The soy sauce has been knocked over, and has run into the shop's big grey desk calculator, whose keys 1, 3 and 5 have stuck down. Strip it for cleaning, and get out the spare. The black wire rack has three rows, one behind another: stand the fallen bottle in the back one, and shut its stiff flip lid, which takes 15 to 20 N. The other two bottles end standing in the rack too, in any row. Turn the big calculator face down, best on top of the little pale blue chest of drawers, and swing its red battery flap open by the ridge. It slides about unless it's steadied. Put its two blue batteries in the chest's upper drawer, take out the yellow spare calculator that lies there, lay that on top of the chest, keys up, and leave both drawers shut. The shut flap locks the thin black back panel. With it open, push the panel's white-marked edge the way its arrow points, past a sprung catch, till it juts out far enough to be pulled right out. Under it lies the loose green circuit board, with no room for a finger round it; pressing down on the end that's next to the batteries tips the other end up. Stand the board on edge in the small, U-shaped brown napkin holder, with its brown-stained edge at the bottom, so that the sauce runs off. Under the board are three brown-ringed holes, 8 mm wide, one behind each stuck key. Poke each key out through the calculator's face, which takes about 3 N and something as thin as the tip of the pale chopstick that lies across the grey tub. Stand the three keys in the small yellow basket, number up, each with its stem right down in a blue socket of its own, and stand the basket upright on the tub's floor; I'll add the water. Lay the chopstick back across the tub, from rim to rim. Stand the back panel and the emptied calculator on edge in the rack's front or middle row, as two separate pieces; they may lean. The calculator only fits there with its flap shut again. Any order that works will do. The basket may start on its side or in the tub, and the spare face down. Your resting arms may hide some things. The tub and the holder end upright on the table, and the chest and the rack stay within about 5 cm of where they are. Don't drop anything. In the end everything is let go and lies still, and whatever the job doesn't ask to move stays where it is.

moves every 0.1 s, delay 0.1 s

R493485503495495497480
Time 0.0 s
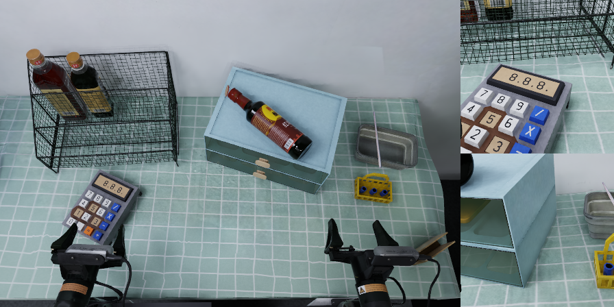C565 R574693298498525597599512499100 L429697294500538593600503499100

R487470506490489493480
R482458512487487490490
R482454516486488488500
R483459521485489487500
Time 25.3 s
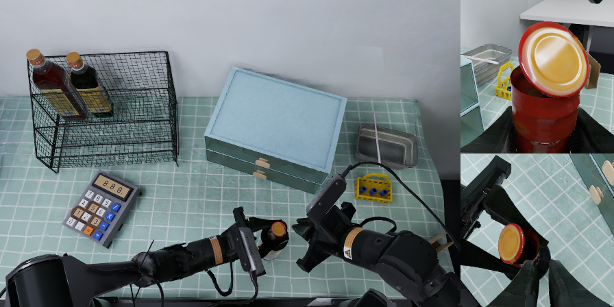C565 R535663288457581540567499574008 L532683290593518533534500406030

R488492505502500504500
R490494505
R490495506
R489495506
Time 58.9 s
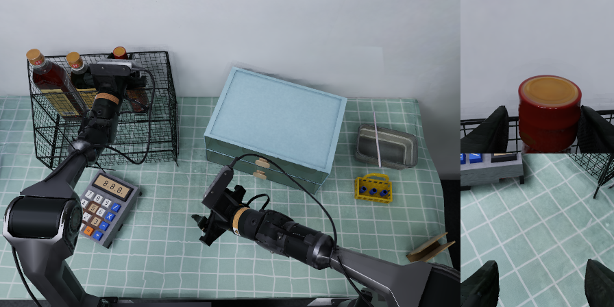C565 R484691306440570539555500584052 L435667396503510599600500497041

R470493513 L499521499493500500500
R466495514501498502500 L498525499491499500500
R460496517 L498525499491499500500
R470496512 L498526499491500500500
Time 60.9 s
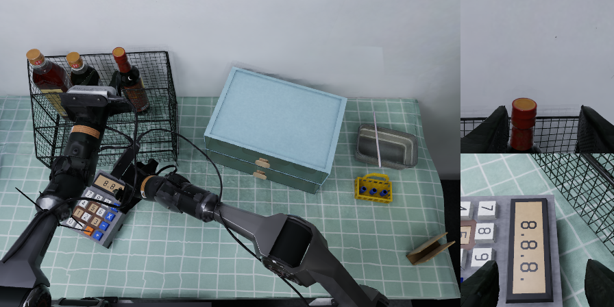C565 R434706324434568532545500590052 L436649364507503600599491493041

R486502501 L504502474498502496500
R494494500 L506502469498503495500
R496489500 L506502465499503494500
R497489500 L506502463499503495500
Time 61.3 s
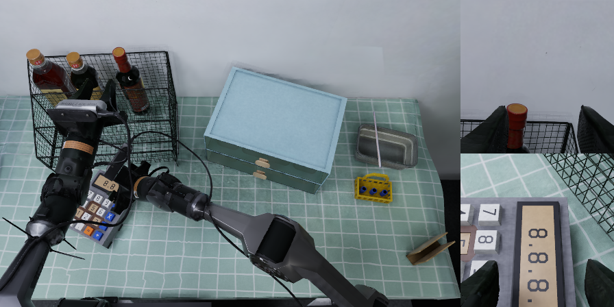C565 R430711324434569530543501590052 L437643354509498600599486491041

R497490500 L506504462499503494500
R497491500 L506505463499504495500
R498492500 L506509462499504495500
R499494500 L506511460499504494500
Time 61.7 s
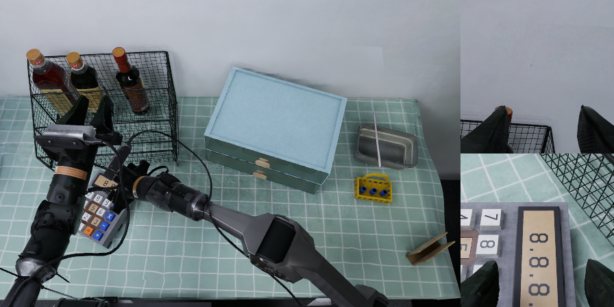C565 R429709324433568531543501590052 L439638341512491599597480487041

R500496500 L505513462499504494500
R500496500 L505515462499504494500
R500498500 L505517463499504494500
L505519465499504495500
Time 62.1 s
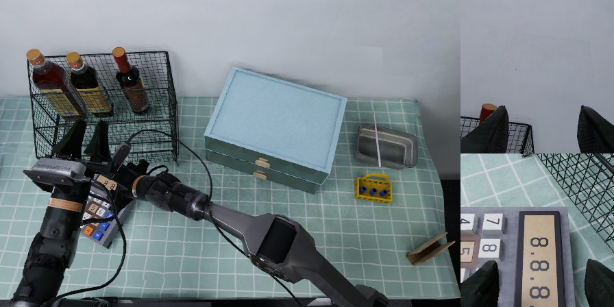C565 R429708324433567531543501590052 L440637326515484597595475481041

L503519478497503496500
L501520483496503496500
L501520485496503496500
L502522486496502497500
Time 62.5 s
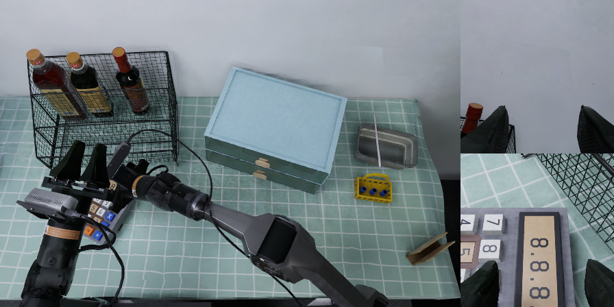C565 R429708324433567531543501590052 L442636316519478596592471475041

L500520489496501498500
L499519492496500499500
L500519494496501499500
L500519495495501499500
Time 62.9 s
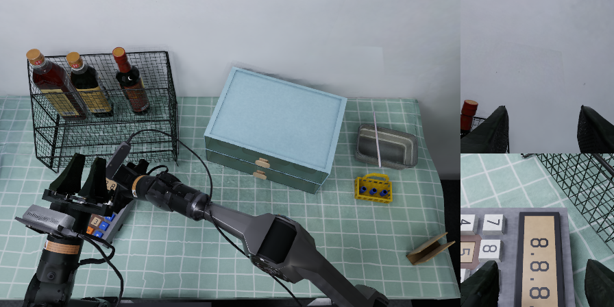C565 R429708324433567531543501590052 L442638311520475595591469473041

L501519496495501498500
L501518496495501499500
L500519498495501499500
L500518501495500499500
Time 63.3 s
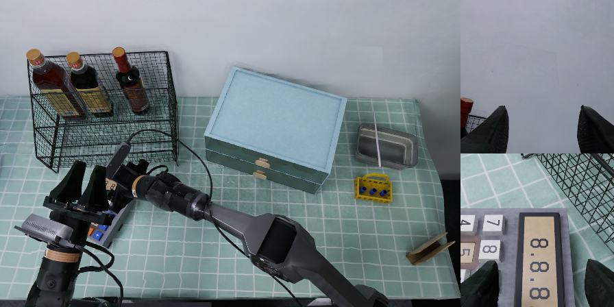C565 R429708324433567531543501590052 L442639308521473594590468471041

L500517503494500500500
L500515504495500500500
L500514504495500500500
L500514504495499500500
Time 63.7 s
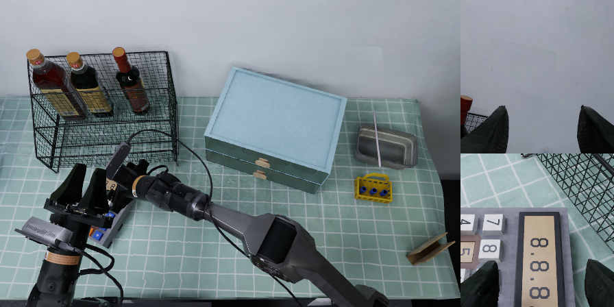C565 R429708324433567531543501590052 L442639307521473594590467470041

L500515504495499500500
L499513504495499501500
L499510504496499501500
L500506503
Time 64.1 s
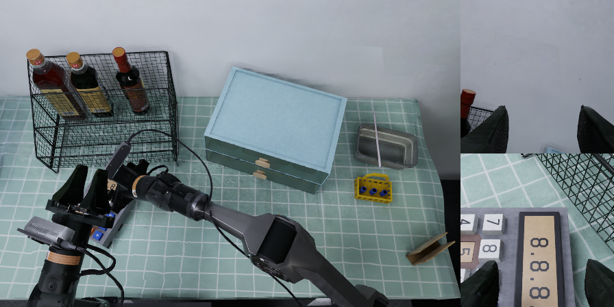C565 R429708324433567531543501590052 L442642307521476595590466472041

L501503502
L501502501
hold
hold
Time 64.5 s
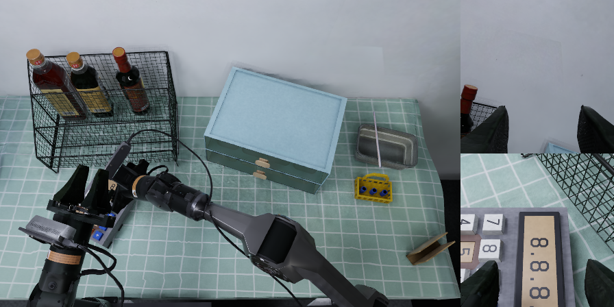C565 R429708324433567531543501590052 L442643308521477595590466472041

hold
hold
hold
hold
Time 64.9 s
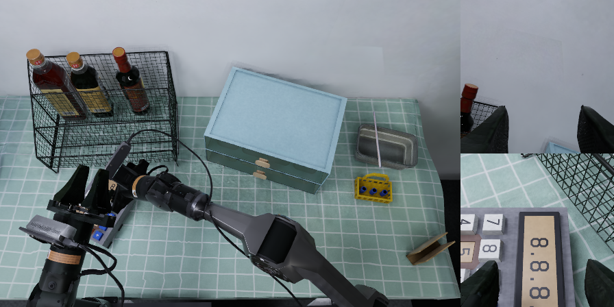C565 R429708324433567531543501590052 L442643308521477595590466472041

hold
R495506503
R489512505
R486517506
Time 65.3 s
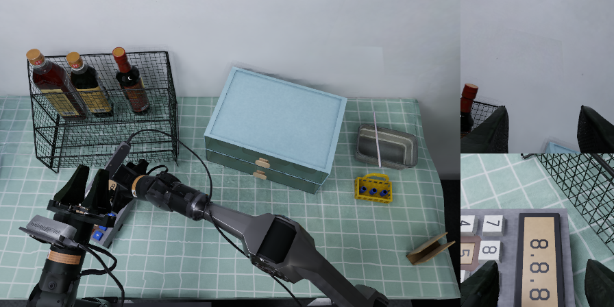C565 R428708324432567531543501590052 L442643308521478595590466472041

R488520505500501499500
R491519504
R495516503
R498514502
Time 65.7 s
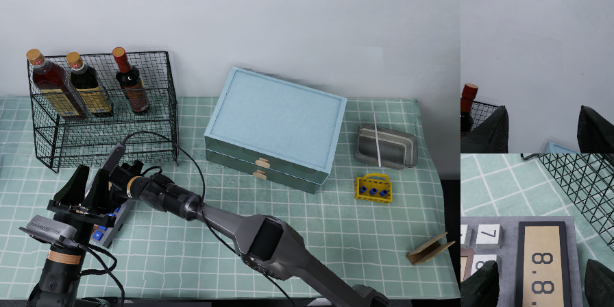C565 R424713326432566531543502590052 L442643308521478595590466472041

R500512502
R500511502
R500511502
R500512502
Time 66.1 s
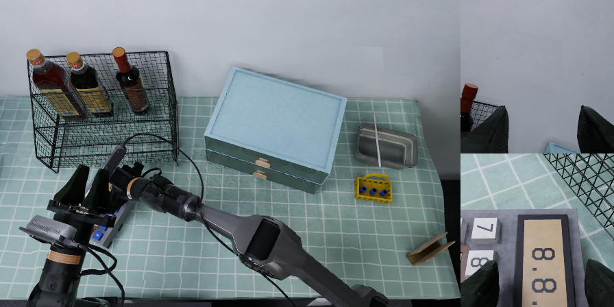C565 R423716326432567531543502590052 L442643308521478595590466472041

R501512502
R501510501
R501509501
R501507501
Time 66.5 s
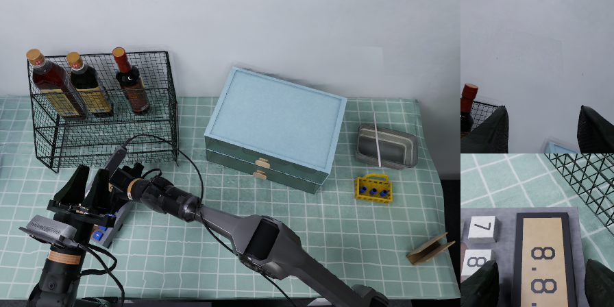C565 R423717326432566532543502590052 L442643308521478595590466472041

R501507501
R501507501
R501506501
R501503501
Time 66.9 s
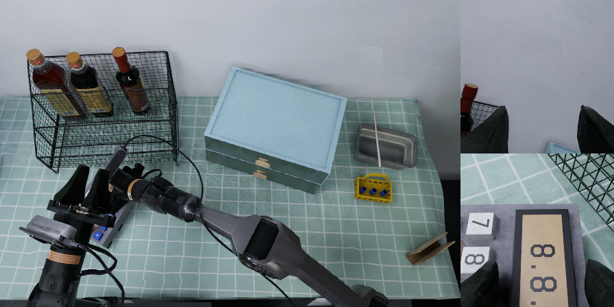C565 R423718326433567532543501590052 L442643308521478595590466472041

hold
hold
hold
R500499501499500500460
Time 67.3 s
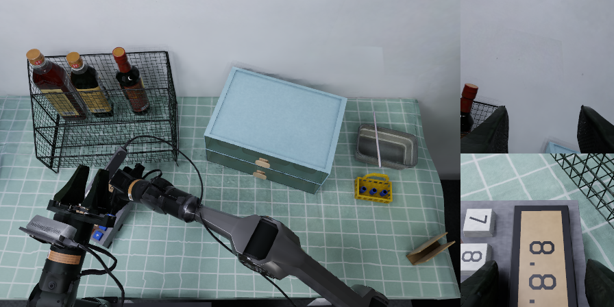C565 R424719326433567532543501590052 L442643308521478595590466472041

R500499500499500500460
R500499500499500500460
R500500500500500500460
R500500500500500500460
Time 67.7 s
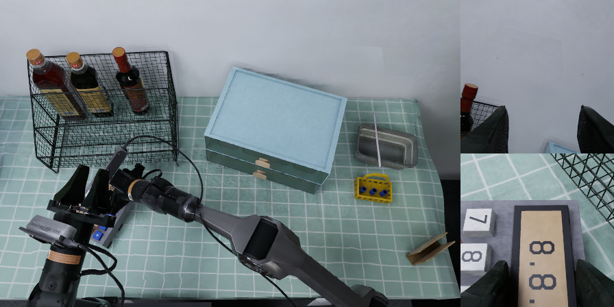C565 R424719326433567532543501590040 L442643308521478595590466472041

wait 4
R500493500
R500486500
R501479500
R500474500
R499475501
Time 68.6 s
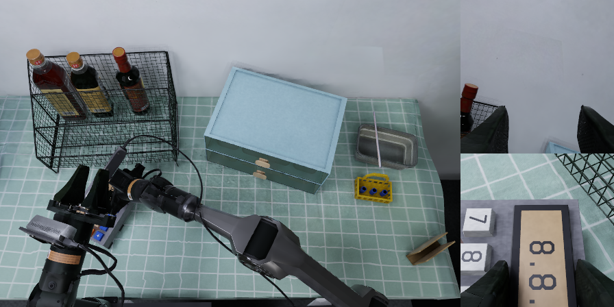C565 R424719326435569530543501590040 L442643308521478595590466472041

R498476502501501504490
R497476502502501505490
R496476503502501505490
R496476503502501505490
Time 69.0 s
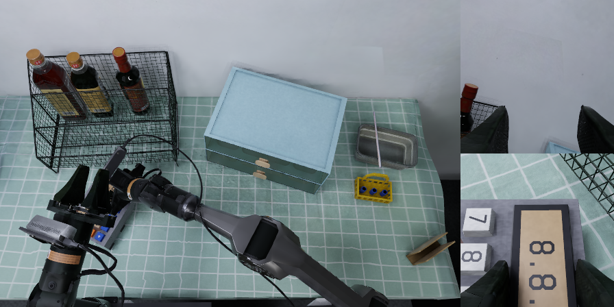C565 R425718325436571530543501590040 L442643308521478595590466472041

R496476503502501505490
R496477503502501505490
R496481503502501504490
R497488503501500503490
R498494502
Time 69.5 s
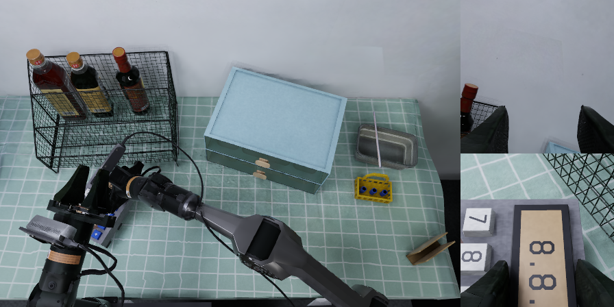C565 R424714326434569531543501590040 L442643308521478595590466472041

hold
hold
hold
R505487496 L500500500500500500525
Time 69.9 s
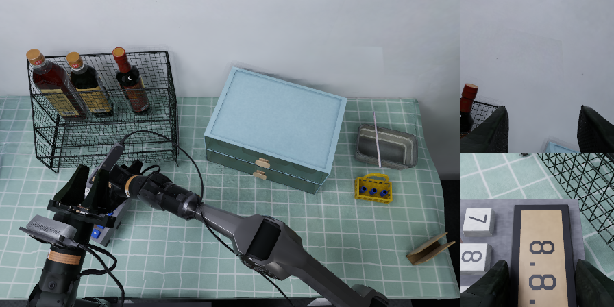C565 R424713326434568531543501590040 L442643308521478595590466472041

R512475493 L500500500500500500525
R521468489 L500500500500500500512
R527467487501500501490
R530472486
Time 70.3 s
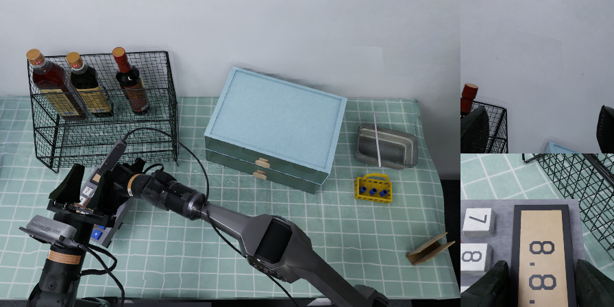C565 R428705323433567531543501590040 L442643308521478595590466472066

R530474491502501501490
R530474496504501502490
R530472500505501502490
R530470506507502504490
